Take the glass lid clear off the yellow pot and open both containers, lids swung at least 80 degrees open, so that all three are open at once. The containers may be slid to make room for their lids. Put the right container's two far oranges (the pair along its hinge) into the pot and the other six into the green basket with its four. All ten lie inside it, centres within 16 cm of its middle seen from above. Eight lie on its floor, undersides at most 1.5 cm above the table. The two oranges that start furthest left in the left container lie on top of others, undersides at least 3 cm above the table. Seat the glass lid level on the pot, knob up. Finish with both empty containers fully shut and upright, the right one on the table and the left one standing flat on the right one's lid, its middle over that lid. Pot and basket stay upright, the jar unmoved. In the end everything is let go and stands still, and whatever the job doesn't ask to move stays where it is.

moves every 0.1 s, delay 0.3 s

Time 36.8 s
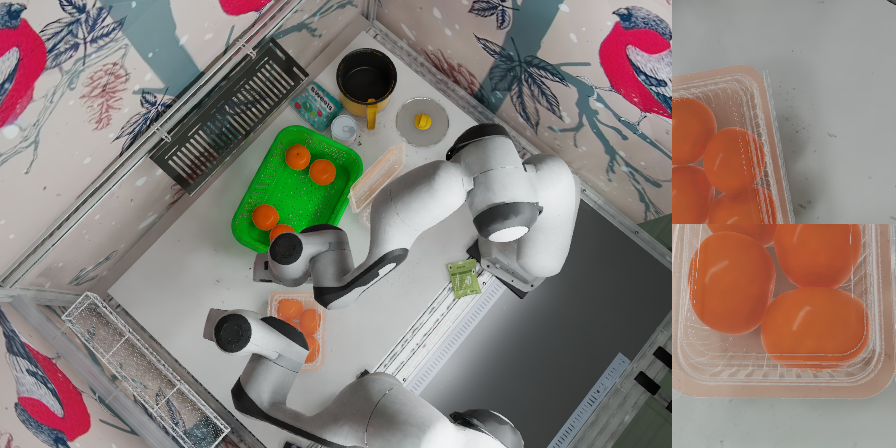C579 R476845278500599485400501502000e571730314 L456816247500600499402500520000e553720194

R503499503
R503501502 L499498501
R503502502 L499498501
R503502501 L499498501
R502501500 L499498501
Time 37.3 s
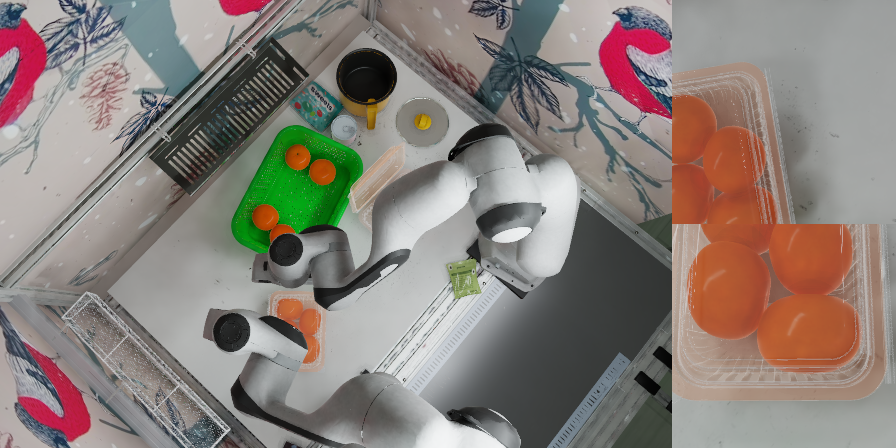C579 R475843277500599486400500502000e572730314 L456817247501600499402501519000e552720195

L499498501
L500498501
hold
hold
hold
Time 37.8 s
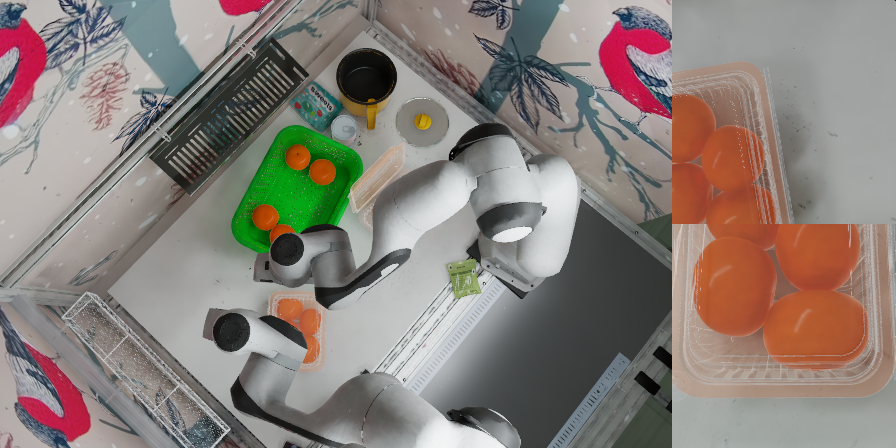C579 R476843278500599486400501503000e572730314 L455817247501600500402501519000e552719195

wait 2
L501502497e498499498
L503509492496498498500e491497496
L506520483491495495500e480492494
L509533472485493493500e465488492
L512545463480492492500e451485491
L515555457476492492500e440484493
L517559452472492493500e434485498
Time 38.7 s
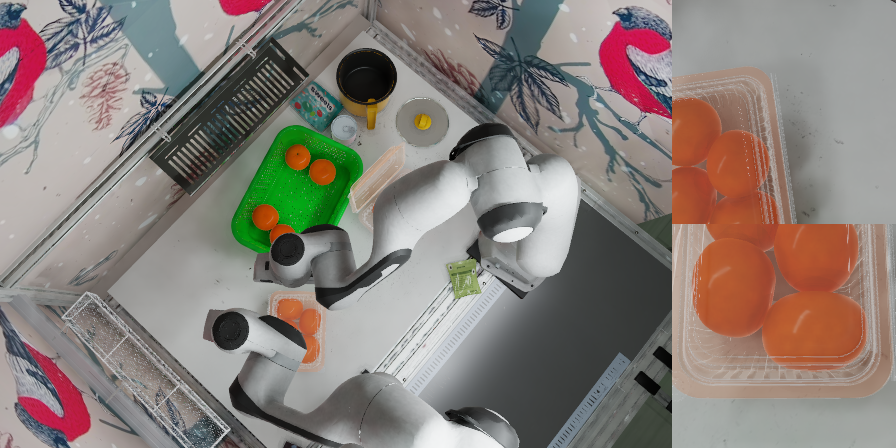C579 R476843278500599486400500502000e572729314 L456818245503600496401504516000e549719194

L518559449470494495500e432488504
L517555448470496497500e435492510
L515549449472498500500e441496514
L512541454475499502500e450499516
L509531461479501503500e461501515
